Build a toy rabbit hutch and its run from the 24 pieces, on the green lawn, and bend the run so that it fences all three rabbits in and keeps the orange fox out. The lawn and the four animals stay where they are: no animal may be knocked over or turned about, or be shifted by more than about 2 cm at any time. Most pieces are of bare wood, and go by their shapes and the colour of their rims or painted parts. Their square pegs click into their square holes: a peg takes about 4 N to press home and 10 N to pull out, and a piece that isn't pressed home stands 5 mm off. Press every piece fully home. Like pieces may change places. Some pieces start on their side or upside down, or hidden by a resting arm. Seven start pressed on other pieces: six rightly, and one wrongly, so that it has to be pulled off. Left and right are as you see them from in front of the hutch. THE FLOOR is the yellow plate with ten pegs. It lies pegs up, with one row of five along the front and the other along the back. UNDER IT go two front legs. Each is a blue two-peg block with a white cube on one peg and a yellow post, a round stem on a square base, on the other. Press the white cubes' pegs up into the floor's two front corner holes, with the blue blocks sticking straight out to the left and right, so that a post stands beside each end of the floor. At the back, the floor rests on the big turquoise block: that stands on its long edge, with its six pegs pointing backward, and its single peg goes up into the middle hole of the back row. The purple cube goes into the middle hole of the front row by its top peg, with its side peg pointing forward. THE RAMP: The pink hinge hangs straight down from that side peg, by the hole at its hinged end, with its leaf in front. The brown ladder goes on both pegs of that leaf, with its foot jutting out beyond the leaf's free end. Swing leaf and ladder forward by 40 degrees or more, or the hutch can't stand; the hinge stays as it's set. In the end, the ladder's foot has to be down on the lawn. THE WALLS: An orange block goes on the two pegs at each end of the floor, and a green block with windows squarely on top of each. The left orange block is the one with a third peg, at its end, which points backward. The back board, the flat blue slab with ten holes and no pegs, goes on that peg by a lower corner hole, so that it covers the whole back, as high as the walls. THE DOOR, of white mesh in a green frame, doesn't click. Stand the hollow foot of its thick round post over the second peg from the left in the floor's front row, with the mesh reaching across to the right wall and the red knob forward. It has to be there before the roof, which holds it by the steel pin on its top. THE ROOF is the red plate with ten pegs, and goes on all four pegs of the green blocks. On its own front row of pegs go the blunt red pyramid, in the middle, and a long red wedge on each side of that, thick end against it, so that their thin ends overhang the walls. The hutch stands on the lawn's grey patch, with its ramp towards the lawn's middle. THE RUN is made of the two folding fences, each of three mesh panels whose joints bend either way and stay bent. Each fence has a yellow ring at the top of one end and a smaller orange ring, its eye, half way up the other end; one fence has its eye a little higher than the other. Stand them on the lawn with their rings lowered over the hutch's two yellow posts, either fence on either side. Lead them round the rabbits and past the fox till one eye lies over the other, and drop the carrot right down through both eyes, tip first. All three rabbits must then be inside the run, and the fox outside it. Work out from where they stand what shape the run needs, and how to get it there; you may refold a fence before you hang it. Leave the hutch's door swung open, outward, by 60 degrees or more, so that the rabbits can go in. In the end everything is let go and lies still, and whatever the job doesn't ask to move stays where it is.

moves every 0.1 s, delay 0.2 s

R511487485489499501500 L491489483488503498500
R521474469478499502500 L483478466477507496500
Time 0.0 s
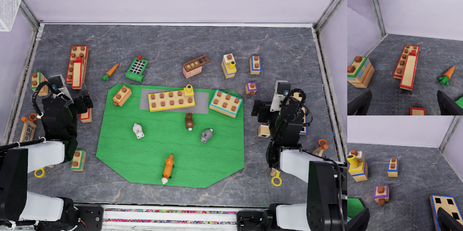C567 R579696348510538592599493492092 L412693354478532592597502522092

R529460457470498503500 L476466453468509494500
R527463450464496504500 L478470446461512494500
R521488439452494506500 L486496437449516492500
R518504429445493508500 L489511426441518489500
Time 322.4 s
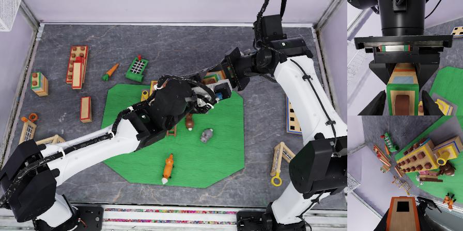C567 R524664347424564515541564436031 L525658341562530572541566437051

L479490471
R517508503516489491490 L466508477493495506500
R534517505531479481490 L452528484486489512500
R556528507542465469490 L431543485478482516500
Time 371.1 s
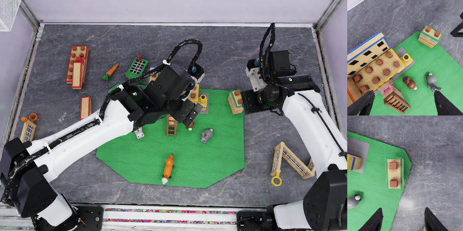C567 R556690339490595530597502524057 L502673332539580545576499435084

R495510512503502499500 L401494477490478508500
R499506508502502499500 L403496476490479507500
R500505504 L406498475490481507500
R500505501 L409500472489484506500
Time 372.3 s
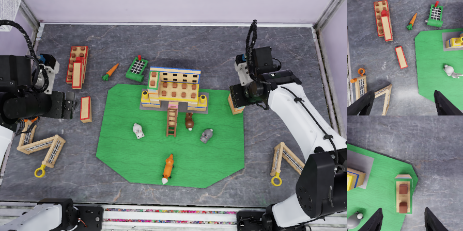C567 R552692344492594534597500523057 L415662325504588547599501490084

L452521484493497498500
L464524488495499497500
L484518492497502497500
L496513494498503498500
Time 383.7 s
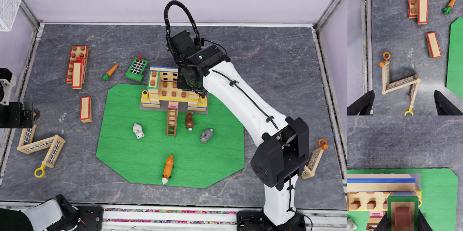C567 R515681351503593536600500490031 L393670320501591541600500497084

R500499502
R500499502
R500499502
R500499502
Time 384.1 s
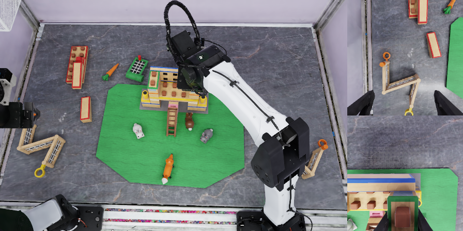C567 R515681351503593536600500490031 L393670320501591541600500497084

R500499502
R499498501499500500490
R497497501496499500490
R497498500496499500490
R496501500497499501490
R497509499496499500490
R497510499496499500490
R497510498496499500490
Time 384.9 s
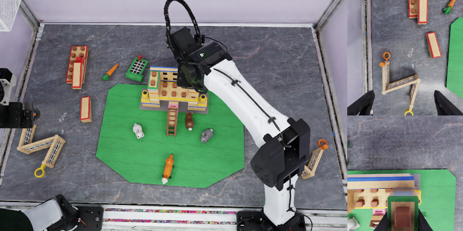C567 R515678351503593537600501490031 L393670320501591541600500497084

R497510498496499500490
R497510499496499500490
R497510499496499500490
R497509499496499500490
R497505499497499501490
R498501499
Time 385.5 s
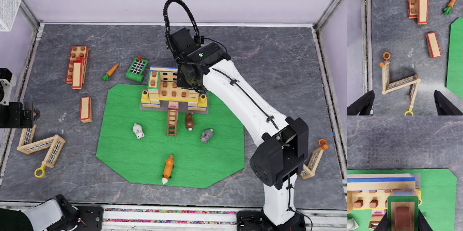C567 R515681351503594535600500490031 L393670320501591541600500497084

R499498499
R499498499
R500498499
R500499499
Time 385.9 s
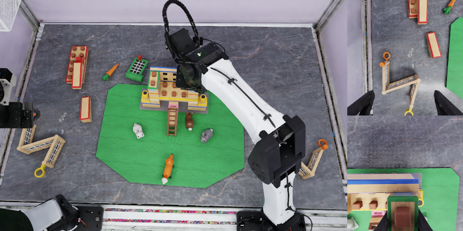C567 R514681351502594534600501491031 L393670320501591541600500497084

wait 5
R503499500501500499490
R505498502
R504499502
R504500501
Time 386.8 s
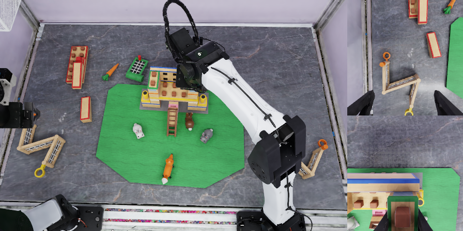C567 R514681351502594533600501491031 L393670320501591541600500497084

R503500501
R503500501
R503500501
R503500501
R503500501
R502500501
R502499501
R501498501
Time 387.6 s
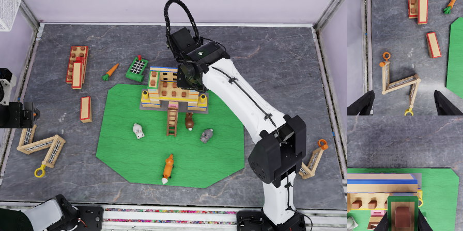C567 R515682351502594533600500492031 L393670320501591541600500497084

R501497501
R501496501
R501496501
R501496501
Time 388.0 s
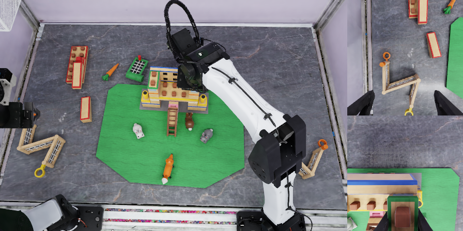C567 R515682351502594533600501492031 L393670320501591541600500497084

R501496501
R501499501
R501503501
R501511498499500499490
R502518495497499498490
R504528491493499496490
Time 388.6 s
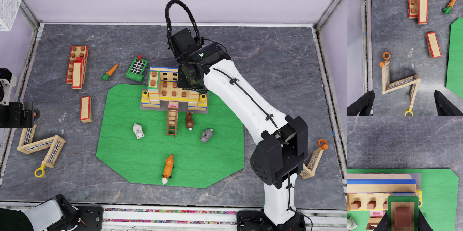C567 R515682351502594534600501491031 L393670320501591541600500497084

R505536486488499494490
R507544482485499492490
R509548478482499491490
R509548478482499491490
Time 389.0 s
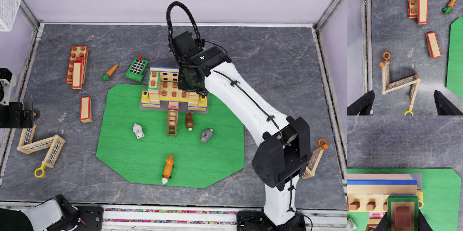C567 R515683351501594535600502492031 L393670320501591541600500497084

R508547479482499491490
R508547479482499491490
R508546479482499491490
R507539483485499492490
R505532487488499494490
R504523491492499495490
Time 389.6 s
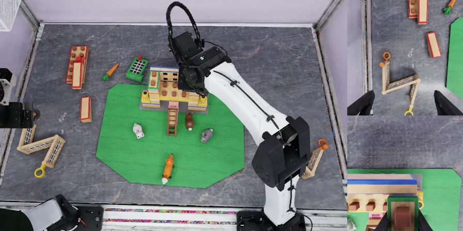C567 R515684351501594535600502492031 L393670320501591541600500497084

R502515495495500497490
R501508499498500498490
R500501503501500499490
R500502502
R500503502
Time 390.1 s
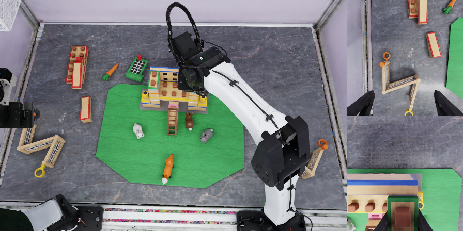C567 R515683351501594535600502492031 L393670320501591541600500497084

R500505502
R500505502
R500505502
R500505502
R500505502
R500505502
R500505502
R500505502
R500505502
R500504502
R500504502
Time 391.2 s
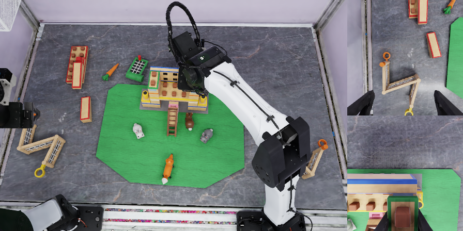C567 R515683351501594535600502492031 L393670320501591541600500497084

R500504501
R500504501
R500504501
R501505499
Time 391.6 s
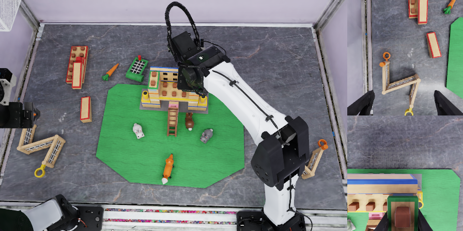C567 R515683351502594535600501492031 L393670320501591541600500497084

R501507497
R502514493497500498490
R504521490494500497490
R506526486491500496490
R507530483489500495490
R508537479486499494490
R510544476483499493490
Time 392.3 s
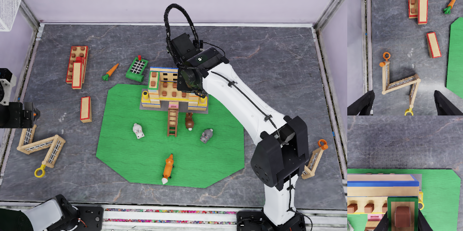C567 R515684351503593536600500492031 L393670320501591541600500497084

R510544476483499493490
R509543476484499493490
R509543476484499493490
R509543476484499493490
R507536481487499495490
R506529485490500496490
R504521488493500497490
R503515492496500499490
R502508496499500500490
R500501500501500501490
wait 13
R500502500501500501506
hold
hold
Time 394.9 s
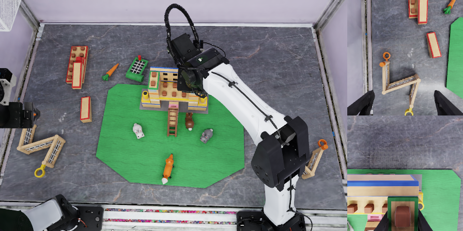C567 R515684351502593536600500492031 L393670320501591541600500497084

hold
hold
R500501499500500500521
R500502499500500500521
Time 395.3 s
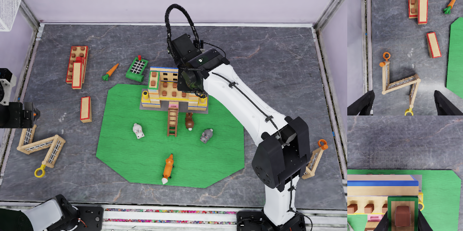C567 R515684351502593537600501492031 L393670320501591541600500497084

R499500498499500501514
R498493498
R497490498501500503500
R497490498501500503500
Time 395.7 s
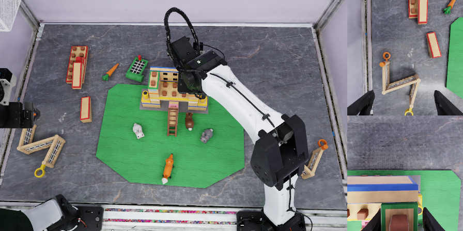C567 R516687351505593536600498492052 L393670320501591541600500497084

R500481491498500502500 L504508510502499501500
R504471484496500500500 L507517520505498501500
R503460483496500500500 L517526534503495501500
R502455484 L525528546502494500500
R506454487500500502500 L530527557500494499500
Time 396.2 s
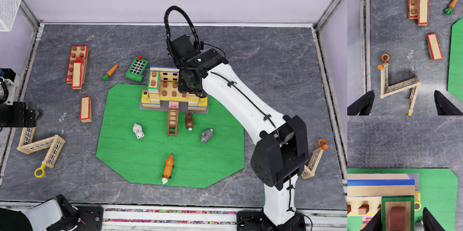C567 R516684350505594535600497492052 L395673323501591541600500498084

R511457489500500503500 L531531560497494498500
R533466481498497502500 L528529564497495499500
R551469474497495502500 L526520570499496500500
R570476468497493501500 L520515576502496501505
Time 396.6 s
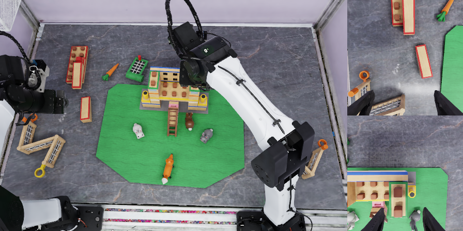C567 R518672349504593536600499492052 L408685337503593536600498497084

R574482466497492502500 L518515577502496502505
R571492467498490502500 L511518574499496502500
R568499470499488502500 L505521570497496502500
R566503472501487502500 L490520562497496502500
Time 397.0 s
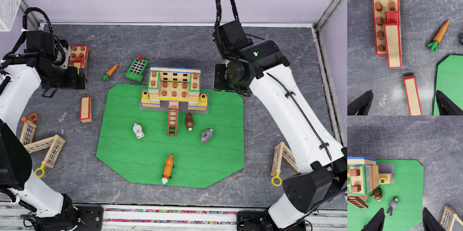C567 R541665340503594533600499492052 L416692361503593535600498498089

R564503473503486503500 L479519552497497502500
R563503475505486503500 L472516532496498501500
R563503476507486502500 L466513518496498501500
R560504478507489501500 L472516504495499500500
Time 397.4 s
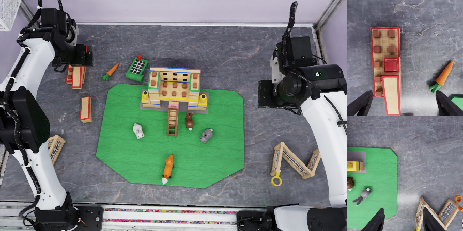C567 R571666327502595533600500495052 L414697386501593538600499500089

R556505480507491500500 L483520501495501500500
R545505485507494500500 L496519499496502500500
R537505489507496501500 L502516499496503500500
R517502496506494501500 L504510499497502500500
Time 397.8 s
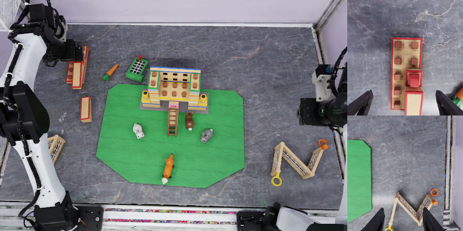C567 R595669317504593536600499493052 L405700388498593536600500504089

R503499502505493502500 L505509499498502499500
R493497505504493502500 L504509499
R490497504504494503500 L504509499498502499500
R491497504503496503500 L504509499
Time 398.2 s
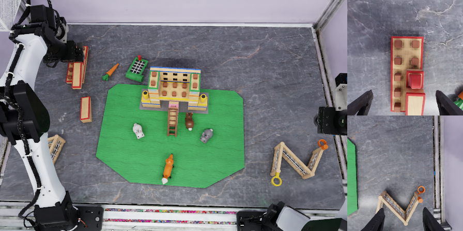C567 R602670315504592538600498493052 L405700388498593536600501503089

R492497503503497503500 L503508499
R493498502502497502500 L502505499
R495498501 L501502499
R497499501
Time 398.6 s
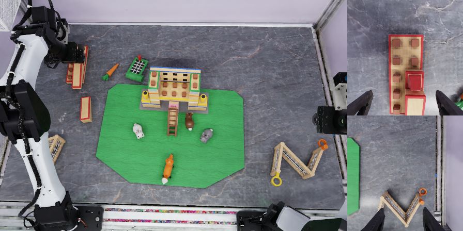C567 R600670316502592540600500496052 L406703388499594534600500502089

R498500500
hold
hold
hold
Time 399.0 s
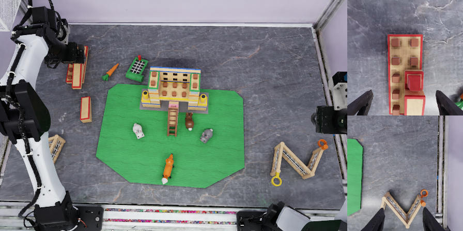C567 R599669316500591541600501498052 L406703388500594534600500502089

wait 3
L500505504
L499511507
L499523509
L499532511
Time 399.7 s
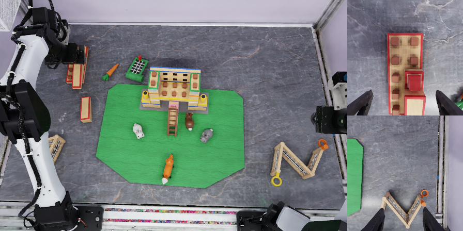C567 R599669316500591541600501498052 L406703388500594534600500502089

L499531509
L500526507
L500515505
L500505505
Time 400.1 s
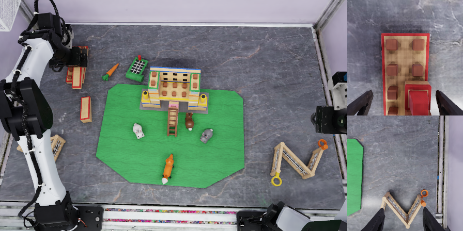C567 R599669316500591541600501498052 L406713389500595532600500502089

L500501505
L501501503
L501502502
L501502502
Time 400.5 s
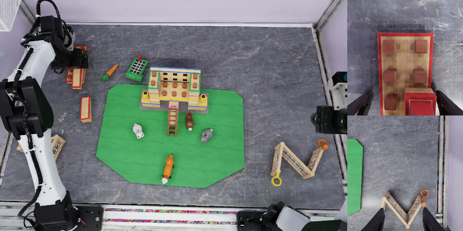C567 R599669316500591541600501498052 L405714390500594534600500502089

L501502501
L501502500
L501502500
hold
